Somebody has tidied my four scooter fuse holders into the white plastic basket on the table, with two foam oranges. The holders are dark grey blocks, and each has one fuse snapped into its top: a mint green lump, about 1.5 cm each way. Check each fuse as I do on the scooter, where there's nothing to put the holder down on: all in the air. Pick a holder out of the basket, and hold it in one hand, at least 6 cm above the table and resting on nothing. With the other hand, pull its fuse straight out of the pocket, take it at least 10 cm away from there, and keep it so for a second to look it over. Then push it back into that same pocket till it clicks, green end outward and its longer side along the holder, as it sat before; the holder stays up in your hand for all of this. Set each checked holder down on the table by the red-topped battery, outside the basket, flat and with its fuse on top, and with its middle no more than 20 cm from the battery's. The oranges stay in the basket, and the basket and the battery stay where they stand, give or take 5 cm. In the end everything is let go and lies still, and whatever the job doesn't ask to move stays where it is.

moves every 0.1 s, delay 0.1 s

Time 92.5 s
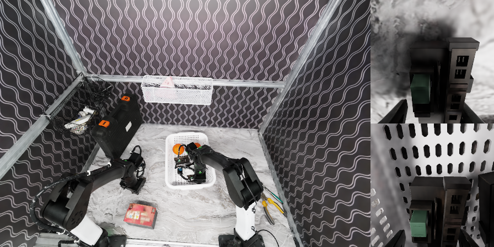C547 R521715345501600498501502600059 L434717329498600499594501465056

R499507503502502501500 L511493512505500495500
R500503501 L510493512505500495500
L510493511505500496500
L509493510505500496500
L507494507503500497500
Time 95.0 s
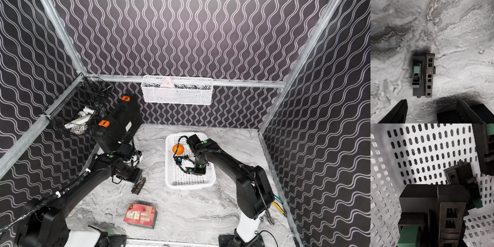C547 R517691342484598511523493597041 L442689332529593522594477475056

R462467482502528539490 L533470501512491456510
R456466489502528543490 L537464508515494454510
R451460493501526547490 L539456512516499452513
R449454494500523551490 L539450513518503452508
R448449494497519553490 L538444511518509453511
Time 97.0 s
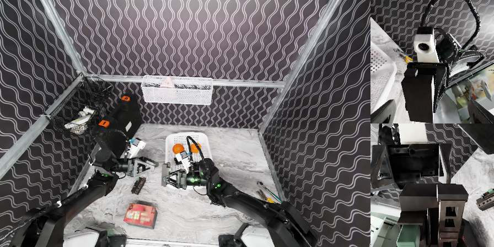C547 R479659320401509508512581557041 L471647327600499495496420440081

R498482497507498507490 L500497502505501499500
R499483498507498506490 L500499503504500499500
R499485498506499505490 L500499503
R499488499505499504490 L500499502
R499491499504499503490
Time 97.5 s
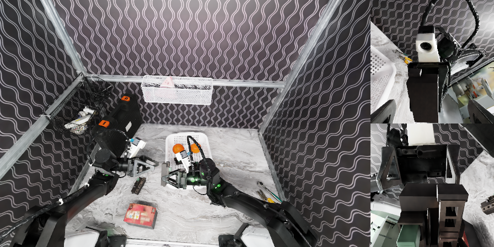C547 R479656319400505506508579560041 L471647327600498494495422437081

R500493500503500502490
R500496500
R500498501
hold
hold
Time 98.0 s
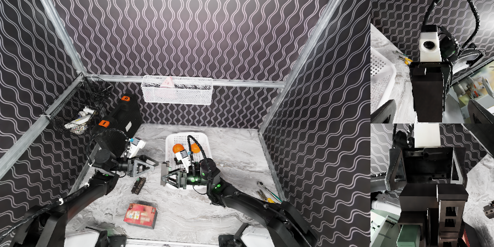C547 R479655319400504506506578562041 L471647327600498494495423437081

hold
L507505504499498501500
L514509507499495501500
L520510506499495501500
L523509506499495501500
L521506505499496500500
L520502504500496500500
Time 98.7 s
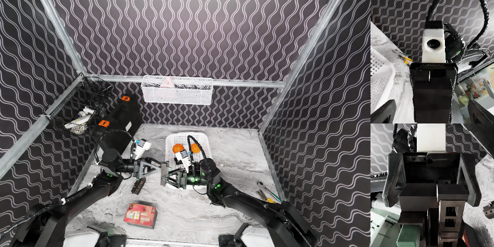C547 R479655319400504506506578562041 L479650326600499494496421438081

L515499502501498500500
L511496499502500500500
L506497500
L503500501
L502501502
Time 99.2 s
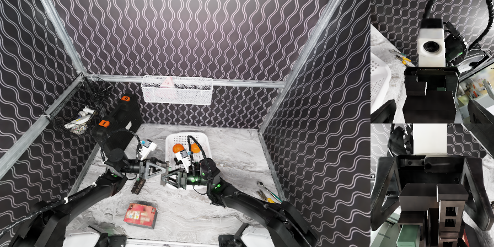C547 R479655319400504506506578562041 L483649325600499493495421438081

L501501503
L501501503
L501501502
L501500502
hold
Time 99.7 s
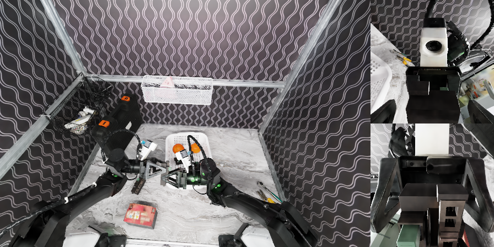C547 R479655319400504506506578562041 L483649326600500494496422438081

hold
hold
L500499500500500499460
L500499499500500499460
L500499500500500500460
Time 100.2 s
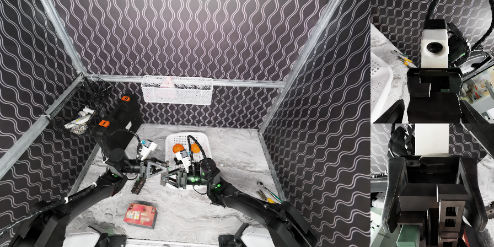C547 R479655319400504506507578562041 L483649326600499494496422437042

L500501499500500500460
L500501499499500500460
L500501499499500500460
L500501499499500500460
R500499500500500501516
R500499500500500501516
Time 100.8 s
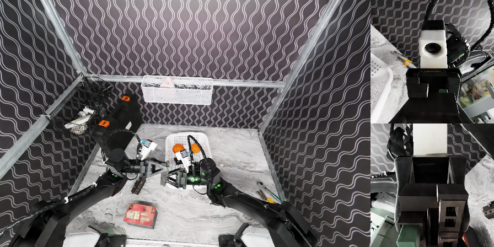C547 R479655319400504506507578562048 L483649326600499494496422437041

R500499500500500500514
hold
hold
R500503500
R507504500499500499512
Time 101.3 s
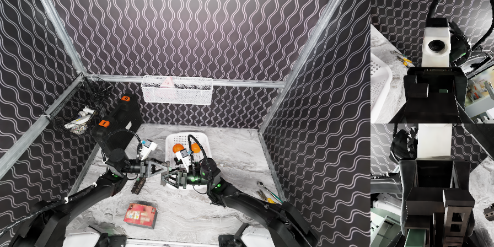C547 R479654319400503506506577563056 L483649326600499494496422438041

R514504500499500499512
R519502500499499499507
R521504500
R516503502497498497500
R511499504496498496500
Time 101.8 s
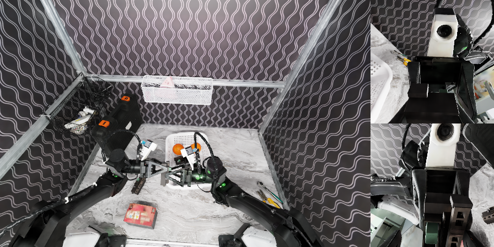C547 R485649321400500508506576565068 L483649326600499494496422438041

R505495506496498497500
R501490508497498498500
R499494505498498498474
R498502503497498497474
R498509501496498497487
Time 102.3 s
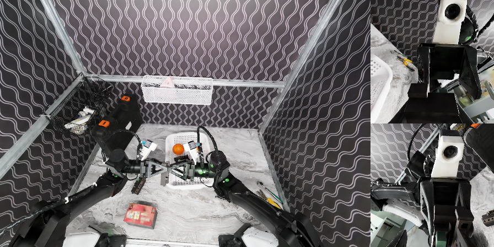C547 R486643324400500507505575566042 L483649326600499494496422438041

R499512501496498497500
R499511501496499497500
R499511502496499497500
R499511502496499497500
R499509502497499497500
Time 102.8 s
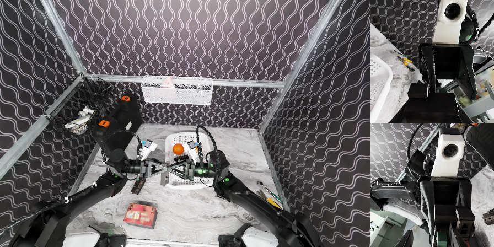C547 R485645324400501506505577564042 L483649326600499494496422438041

R500506501
hold
hold
hold
hold
